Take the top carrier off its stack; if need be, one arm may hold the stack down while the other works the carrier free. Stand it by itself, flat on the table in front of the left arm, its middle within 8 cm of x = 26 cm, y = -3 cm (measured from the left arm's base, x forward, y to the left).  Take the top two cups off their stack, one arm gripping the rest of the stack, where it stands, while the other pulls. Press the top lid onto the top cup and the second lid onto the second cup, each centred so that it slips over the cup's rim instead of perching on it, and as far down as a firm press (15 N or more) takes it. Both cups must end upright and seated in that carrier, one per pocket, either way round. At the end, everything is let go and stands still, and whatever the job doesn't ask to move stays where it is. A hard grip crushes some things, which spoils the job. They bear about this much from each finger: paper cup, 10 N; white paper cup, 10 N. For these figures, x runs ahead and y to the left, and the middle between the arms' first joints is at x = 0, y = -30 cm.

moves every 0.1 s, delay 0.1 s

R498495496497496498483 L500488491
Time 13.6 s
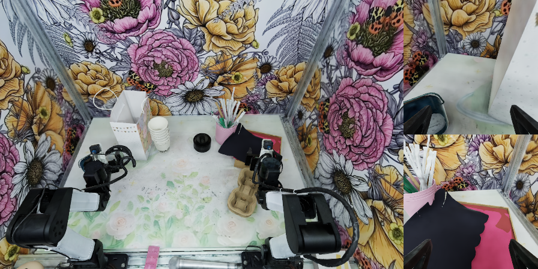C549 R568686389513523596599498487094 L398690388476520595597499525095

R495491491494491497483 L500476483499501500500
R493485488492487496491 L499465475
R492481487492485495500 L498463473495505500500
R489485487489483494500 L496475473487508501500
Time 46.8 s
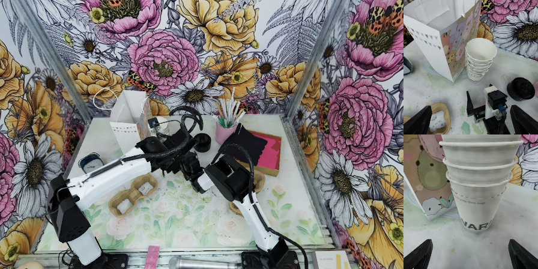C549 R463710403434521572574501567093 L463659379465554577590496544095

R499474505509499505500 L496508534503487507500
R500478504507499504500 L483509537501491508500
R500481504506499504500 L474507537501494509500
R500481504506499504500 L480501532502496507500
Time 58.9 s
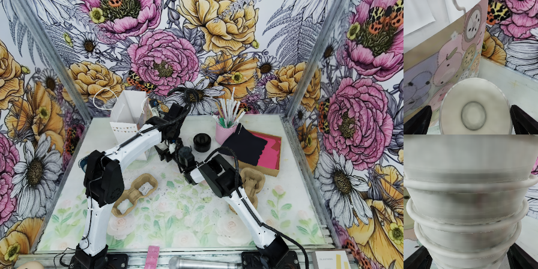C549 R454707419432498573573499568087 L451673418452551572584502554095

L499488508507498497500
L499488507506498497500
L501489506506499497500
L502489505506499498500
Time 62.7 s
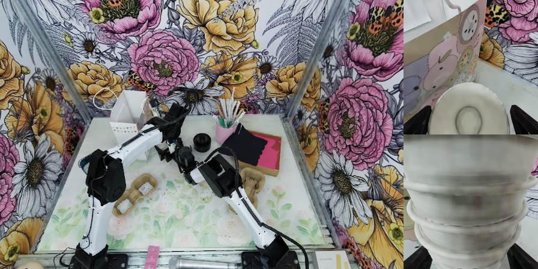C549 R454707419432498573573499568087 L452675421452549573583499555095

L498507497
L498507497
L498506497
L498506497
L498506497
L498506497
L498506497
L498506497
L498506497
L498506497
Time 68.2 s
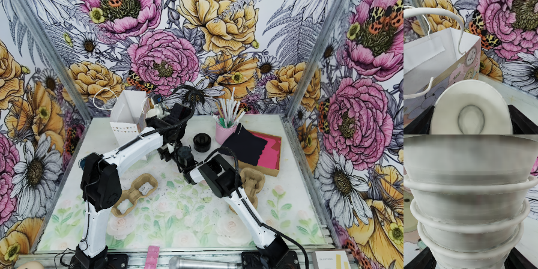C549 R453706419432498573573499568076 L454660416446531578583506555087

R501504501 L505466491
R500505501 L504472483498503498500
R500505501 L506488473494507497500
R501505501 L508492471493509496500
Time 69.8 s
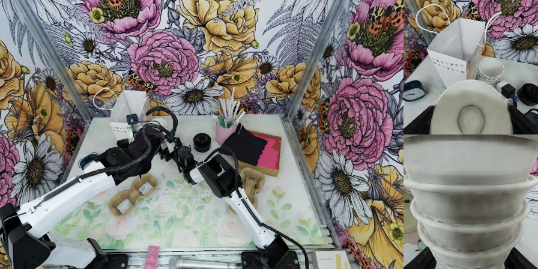C549 R453706419432498573573499568076 L446649376473544586596502529087

R500505500 L485525475498508499500
R500506500 L490516482499507498500
R501508500 L491514483500507498500
R501509500 L489519482499508498500
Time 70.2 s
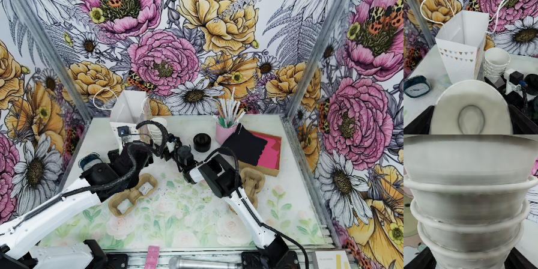C549 R453705419432497573573499568076 L440653368478544587597502523087

R501509499 L484525476497508499500
R500509499 L489518482498507499500
R500509499 L490517482498507499500
R501509500 L488522480497508500500
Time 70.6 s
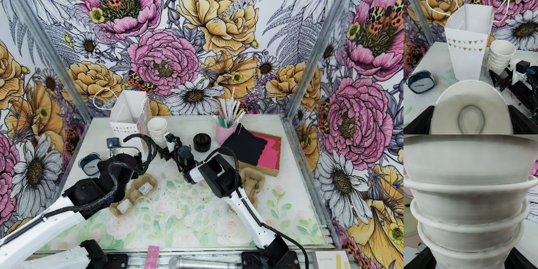C549 R453705419432497573573499568076 L433658360483544588598502518087

R501509500 L483527475496509500500
R501509500 L489521481497507500500
R500509499 L490523482497507500500
R501509499 L490529481497507500500
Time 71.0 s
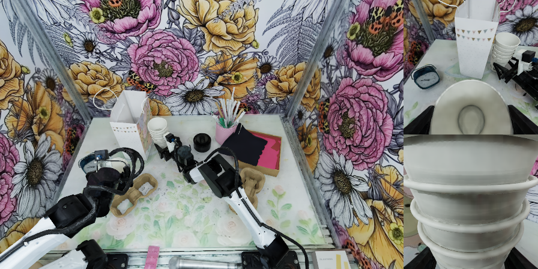C549 R453705419432497573573499568076 L426661352487543589599501514087

R501508499 L487535479496507501500
R501506500 L492526484497506500500
R500506499 L498524490497505500500
R500506499 L503527495496504500500
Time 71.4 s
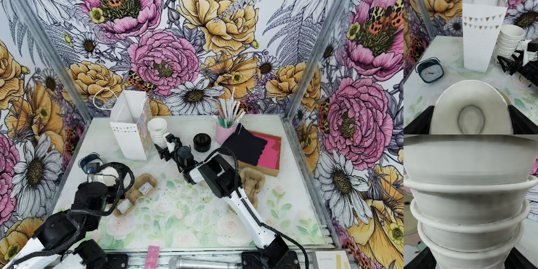C549 R453706419432497573573499568076 L420668346490542590599501511087

R500506499 L503529495497504500500
R501506500 L503524496498503499500
R501506500 L503519497498503499500
R501505500 L504515499499503498500
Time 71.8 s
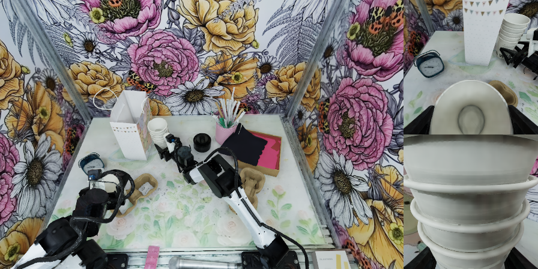C549 R453706419432497573573499568076 L419675343490544589599502510087

R500504499 L505514499499503498500
R500503499 L505514499499503498500
R500503500 L505513500499503498500
R501503500 L505512500499503498500
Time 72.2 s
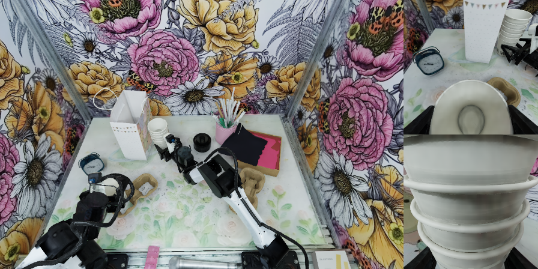C549 R453706419432497573573499568076 L418678342491544589600502509087

R500503500 L506510501499503498500
R500504500 L506507502499502498500
R500503499 L506505502
R501504500 L506505502
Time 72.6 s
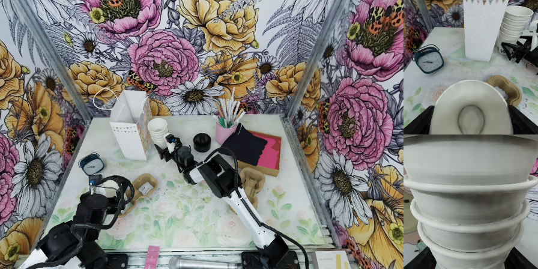C549 R453706419432497573573499568076 L418680342491544589600502509087

R501504500 L506505502
R500504500 L506505502
R500504499 L506505502
R500504499 L505505502
R500503499 L505505502
R501503500 L505505502
R501503500 L506505502
R501504500 L506505502
R500504499 L506505502
R500503499 L505505502
R500503499 L505505502
R501503500 L505505502
R501503500 L505505502
R501504500 L505505502
R500503499 L505505502
R500503499 L505505502
R500504499 L505505502
R501503500 L506505502
R500503500 L506505502
R500503499 L506505502
R500503499 L505505502
R501504500 L506508502498502498500
R501504500 L507511503497502497500
R501504500 L509514503497502497500
R500504499 L509513503497502497500
R500503499 L506508502498501497500
R500503499 L503503501499500498500
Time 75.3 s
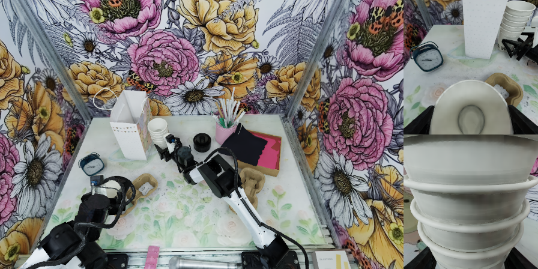C549 R453706419432497573573499568076 L418682342491546588600503509087

R500503499 L504502501
R500503500 L504502501
R500503500 L503502501
R501503500 L504502501
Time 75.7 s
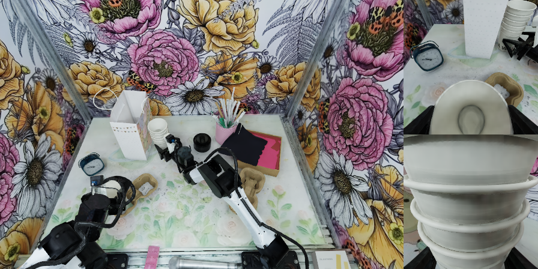C549 R453707419432497573573499568076 L418682342491546588600503509087

L504501501
L504501502
L504501502
L504501502
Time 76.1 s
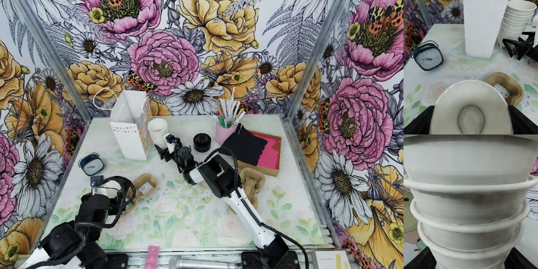C549 R453707419432497573573499568076 L418682342491547588600503509087

L504501502
L504501502
L504501502
L503501502
L503500502
L503499501
L504499501
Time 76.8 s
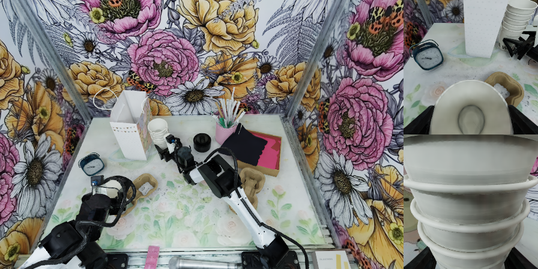C549 R453707419432497573573499568076 L418683342490547588600503509087

L504500501
L503500501
L503499501
L503500501
L503500501
L503500501
L503500501
L503500501
L503500501
L502500501
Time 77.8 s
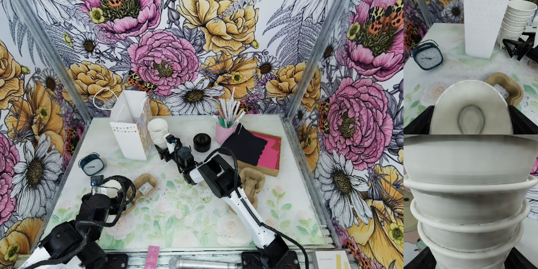C549 R453707419432497573573499568076 L418683342491547588600502510087

hold
hold
hold
hold
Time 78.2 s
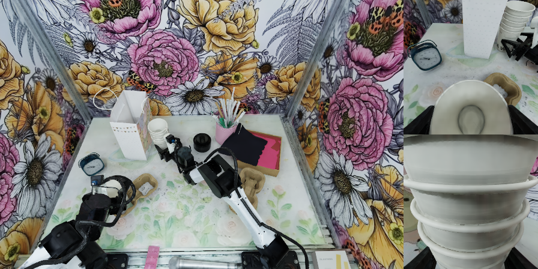C549 R453707419432497573573499568076 L419682342492547588600501509087

L501506501
L501511501500500499500
L501517501
L500519501
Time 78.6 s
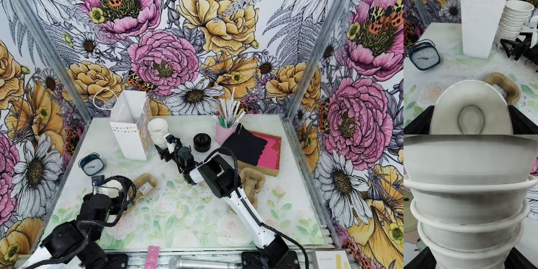C549 R453707419432497573573499568076 L419684342492547588600501508087

L499516501
L499513501
L499510500
L499506500
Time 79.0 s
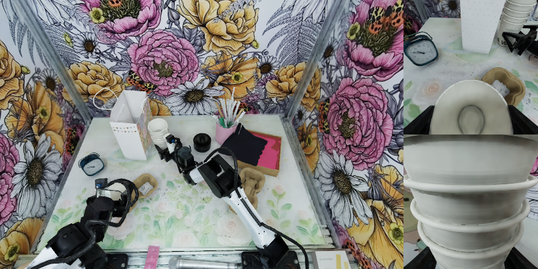C549 R453707419432497573573499568076 L419690342492548588600501508087

L499506500
L499507500
L499510500
L499510500
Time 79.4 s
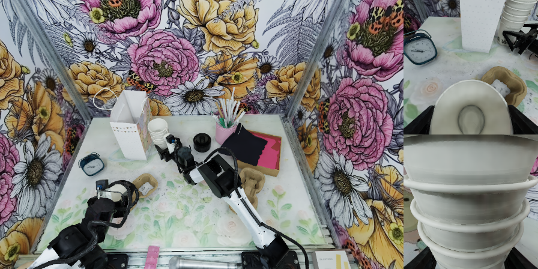C549 R453707419432497573573499568076 L419692342493547588600500508087

L499507500
L499503500
hold
hold
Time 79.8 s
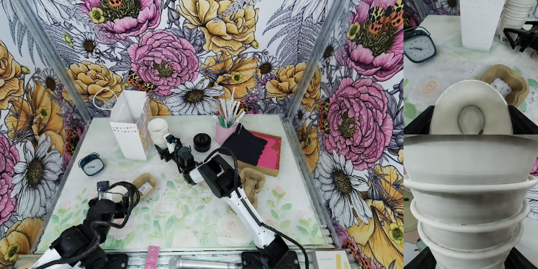C549 R453707419432497573573499568076 L419694342493547588600500508087

L499502500
L499502500
L499502500
hold
L499501500
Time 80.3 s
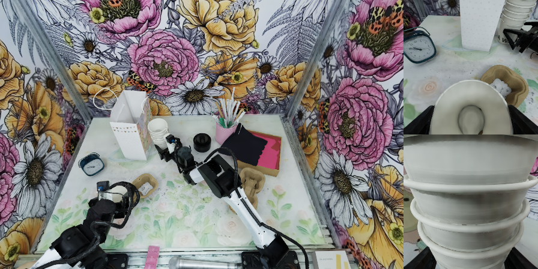C549 R453707419432497573573499568076 L419694342493547588600500508087

L499501499
hold
hold
L498501500
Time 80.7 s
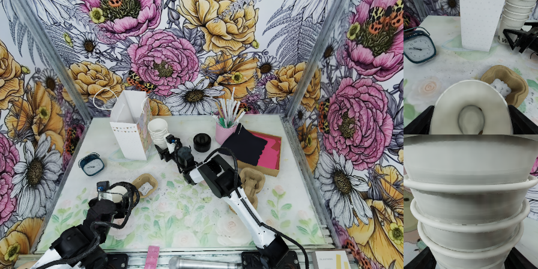C549 R453707419432497573573499568076 L419694342493547588600500508087

L498501500
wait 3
L499501499499500501514
L500501499499500501508
L500501499499500501506
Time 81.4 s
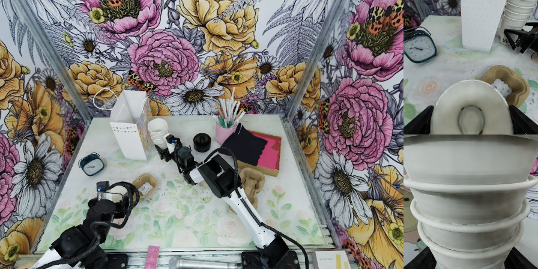C549 R453707419432497573573499568076 L419694342492547588600500509091

hold
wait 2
L499495499
L499489499
L499475499
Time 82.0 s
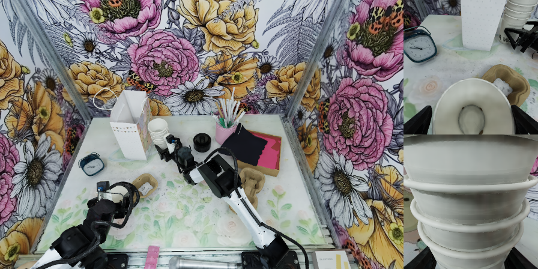C549 R453707419432497573573499568076 L419694342492548588600501509094

L499461500
L506448506501497499500
L511443512500496500500
L520457520499493500500
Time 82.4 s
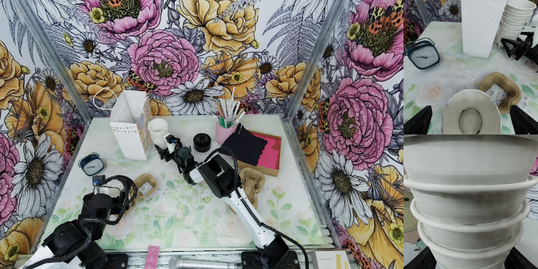C549 R453707419432497573573499568076 L420682343492547588600500509094

L522472525500490499500
L524484528501488498500
L516486522504490497500
L518480524506490494500
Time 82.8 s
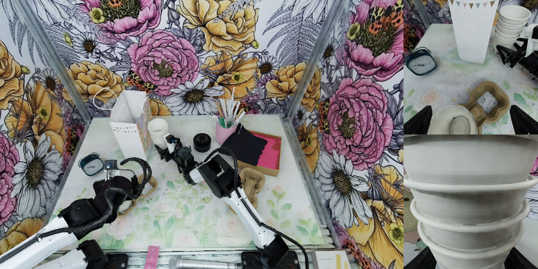C549 R453707419432497573573499568076 L429676351485552584599506515094

L520477526507489494500
L527475533507488494500
L521481525505491495500
L520484523505491496500
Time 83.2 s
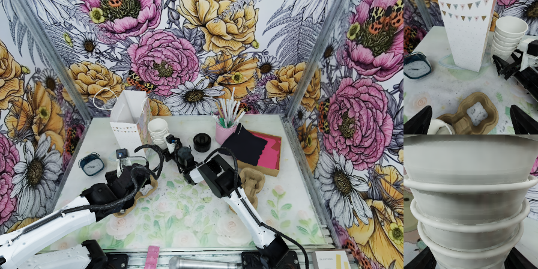C549 R453707419432497573573499568076 L436673360478551583597504523094

L520480524505490496500
L527480531504489497500
L519487522503491498500
L517488520502491499500
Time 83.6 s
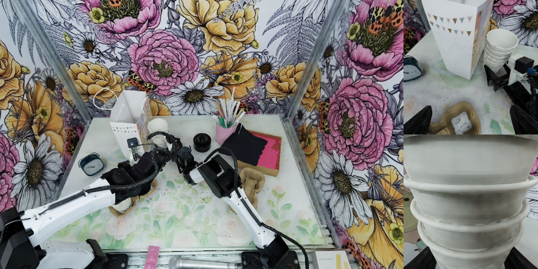C549 R453707419432497573573499568076 L445670369474550582595499531094

L518487520501490499500
L525485527501489500500
L517490519501491500500
L514493517500491501500
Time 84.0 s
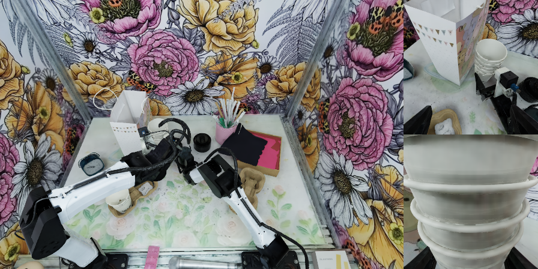C549 R453707419432497573573499568076 L454666378468550581592496539094

L515492518500490502500
L523488526500489502500
L515493517500492502500
L507498518499492503500
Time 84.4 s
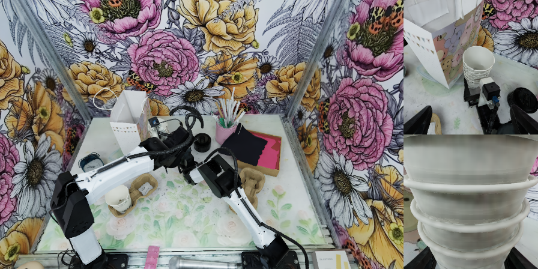C549 R453707419432497573573499568076 L462663387463550578588493546094

L501501523498492504500
L506500535499491503500
L494509537499493504500
L480516534498495505500
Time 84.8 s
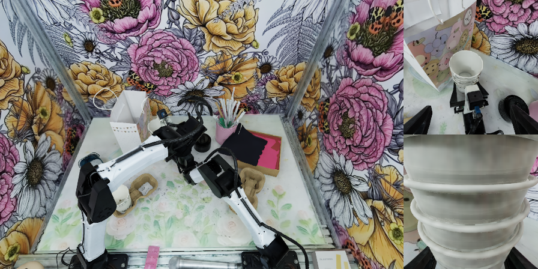C549 R453707419432497573573499568076 L467663396459550576585491551094

L472519532498496505500
L481514525499499504500
L486519525498501503500
L489522524497502503500
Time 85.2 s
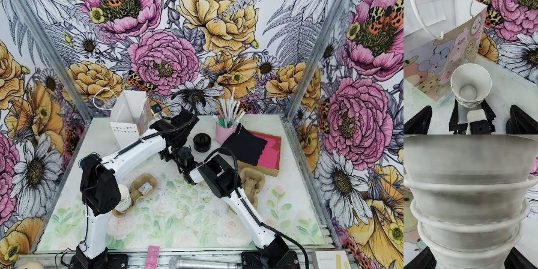C549 R453707419432497573573499568076 L459666405453549574582493557094

L490522525497502503500
L489521523497502502500
L490519519497502502500
L493515516498502502500
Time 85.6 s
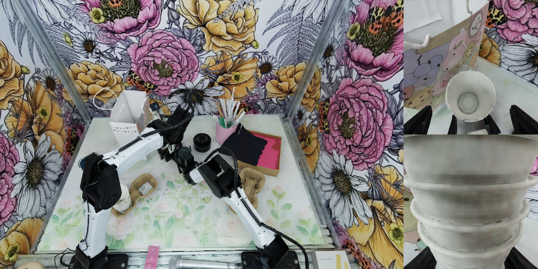C549 R453707419432497573573499568076 L455670412453549574582494556094

L496513513498502502500
L496513511497502502500
L495513510497501502500
L495512510497501502500
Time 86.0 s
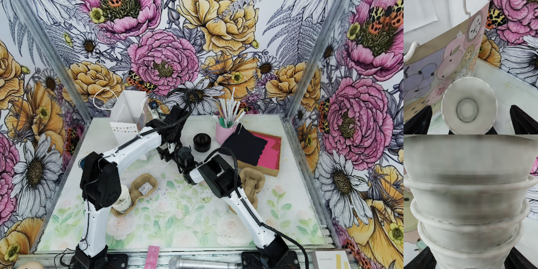C549 R453707419432497573573499568076 L453672416454549574583494556094

L495511510497501502500
L496510510
L497507508
L499505506
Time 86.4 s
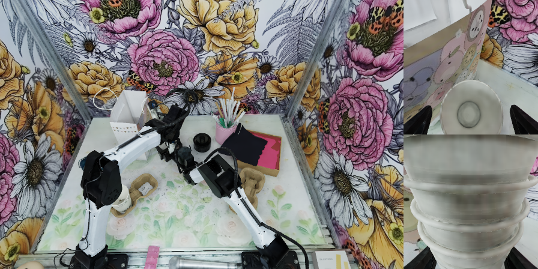C549 R453707419432497573573499568076 L451674418453549573583496556094

L500503504
L501503504
L501503503
L501504503
L501503503
L501503503
L501503503
L501503503
L500504503
L500503503
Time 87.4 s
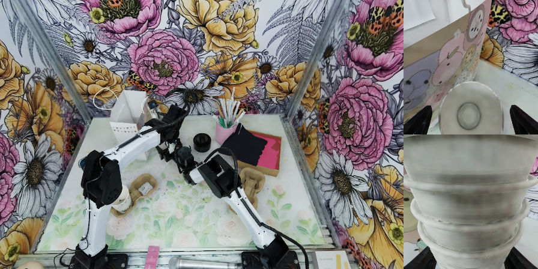C549 R453707419432497573573499568076 L451674418454550573583496555094

L500502502
L499501502
L499500502
hold
L499500502
hold
L499501502
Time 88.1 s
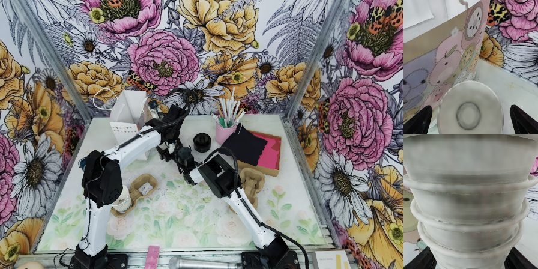C549 R453707419432497573573499568076 L451675419454550573584497555094

hold
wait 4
L500504500
L499508501499500501500
L499508501
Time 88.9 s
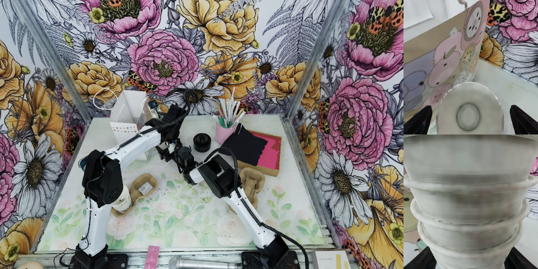C549 R453707419432497573573499568076 L451675419454550573584497555094

L499511501
L499512500498499501500
L499511500
L498512500497499501500
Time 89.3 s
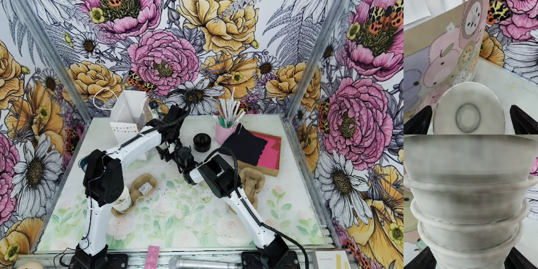C549 R453707419432497573573499568076 L451677420453550573584498555094

L498510499
L498505499
L498502499
L499502498
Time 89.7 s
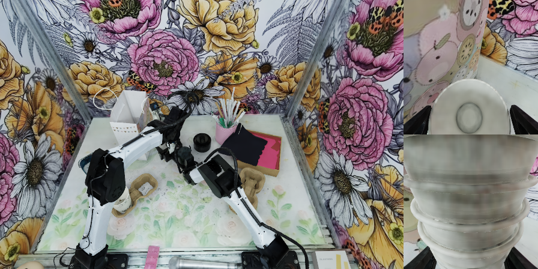C549 R453707419432497573573499568076 L451679420453551572583500555094

L499502498
L499502498
L499502498
L499502498
L499502498
L499502498
L499502498
L499502499
L499502499
L499502499
